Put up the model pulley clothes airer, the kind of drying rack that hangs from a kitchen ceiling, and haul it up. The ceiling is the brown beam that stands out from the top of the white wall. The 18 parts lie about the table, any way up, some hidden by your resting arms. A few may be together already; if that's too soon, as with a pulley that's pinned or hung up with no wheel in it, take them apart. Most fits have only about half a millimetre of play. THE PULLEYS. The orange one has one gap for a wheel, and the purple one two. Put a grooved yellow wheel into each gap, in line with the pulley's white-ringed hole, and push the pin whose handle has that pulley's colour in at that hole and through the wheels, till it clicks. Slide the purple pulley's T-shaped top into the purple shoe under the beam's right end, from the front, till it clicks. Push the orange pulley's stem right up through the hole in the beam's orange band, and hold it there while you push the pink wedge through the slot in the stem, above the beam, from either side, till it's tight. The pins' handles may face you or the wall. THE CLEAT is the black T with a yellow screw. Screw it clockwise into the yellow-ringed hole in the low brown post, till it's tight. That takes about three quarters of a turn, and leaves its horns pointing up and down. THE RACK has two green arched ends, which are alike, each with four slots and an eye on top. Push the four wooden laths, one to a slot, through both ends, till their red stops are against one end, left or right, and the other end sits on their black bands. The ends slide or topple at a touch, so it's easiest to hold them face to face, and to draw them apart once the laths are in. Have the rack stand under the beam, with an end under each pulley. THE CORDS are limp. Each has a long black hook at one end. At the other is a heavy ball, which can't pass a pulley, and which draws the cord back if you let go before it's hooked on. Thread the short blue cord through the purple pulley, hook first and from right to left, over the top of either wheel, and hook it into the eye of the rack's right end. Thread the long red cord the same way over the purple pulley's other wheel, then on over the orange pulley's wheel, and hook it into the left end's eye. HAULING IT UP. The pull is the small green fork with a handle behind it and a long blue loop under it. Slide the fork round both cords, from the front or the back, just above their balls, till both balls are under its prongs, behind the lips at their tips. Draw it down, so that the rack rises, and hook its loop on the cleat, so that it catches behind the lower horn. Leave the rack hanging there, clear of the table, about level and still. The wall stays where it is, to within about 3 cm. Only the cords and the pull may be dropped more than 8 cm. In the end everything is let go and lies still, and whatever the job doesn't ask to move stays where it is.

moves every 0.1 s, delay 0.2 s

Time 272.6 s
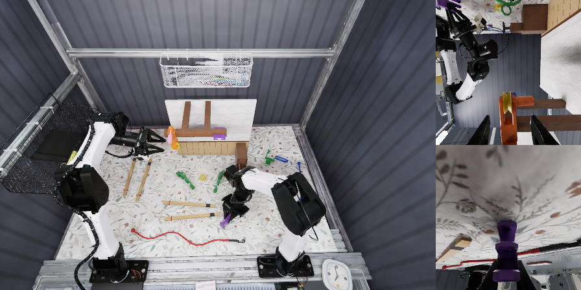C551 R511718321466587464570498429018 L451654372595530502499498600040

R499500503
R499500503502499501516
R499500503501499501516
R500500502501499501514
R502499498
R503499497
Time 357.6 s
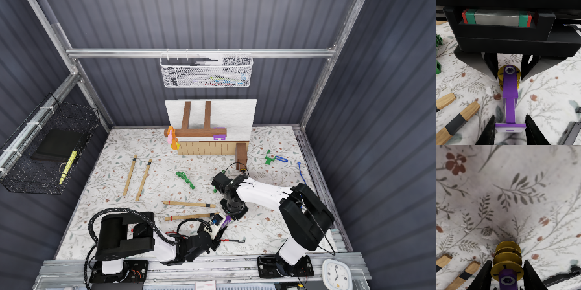C551 R517719328499600502569502428032 L508719319564543563570499429029

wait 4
R501499499
R501495499
R501491499
R501483499
R501476499
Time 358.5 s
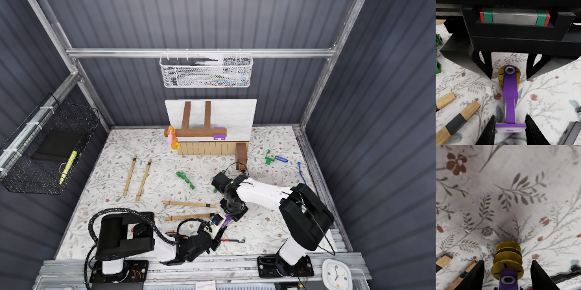C551 R517719328499600502569502428048 L508719319564543563570499429029

R503469498500498500500
R506466497499497499500
R509471495497491499485
R510478494496485499485
R511487493495480499492
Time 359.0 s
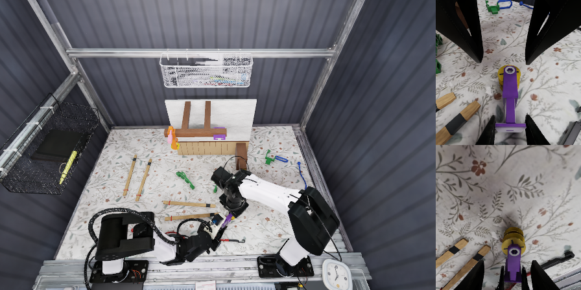C551 R515708329497600505571505430042 L508719319564543563570499429029

R510490493495478500500
R508491494496477501500
R506491496496476503500
R505491497497476503500
R505492497497476503500
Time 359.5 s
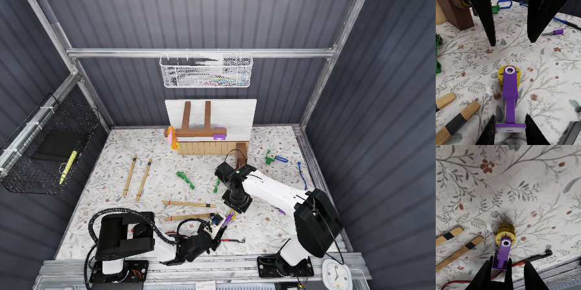C551 R519705328497600500585502447034 L508719319564543563570499429029

R504492497497476503500
R504492497497476503500
R504491497497476504500
R505492497496475503500
R505493496496475503500
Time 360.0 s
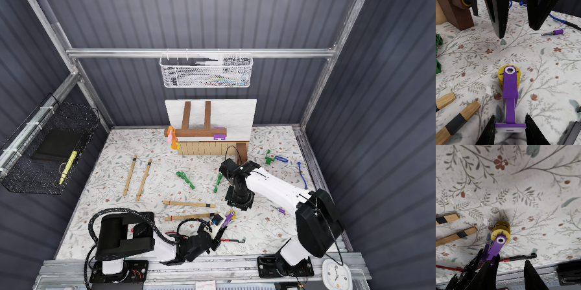C551 R521703329495600496596503471034 L508719319564543563570499429029

R505493496496475503500
R505495495496476503500
R505495495495476503500
R504495496495476503500
R504495496495476503500
